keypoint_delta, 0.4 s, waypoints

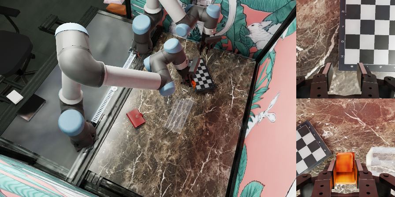R 245 958 602, 46 88 -15, -39 5 -92, 23. L 371 1031 877, 4 98 -20, -97 -1 -23, 34. Camera 1135, 0 89 46, 100 0 0

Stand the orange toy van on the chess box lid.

R600564586495501485506500513 L500500500496500499504500501
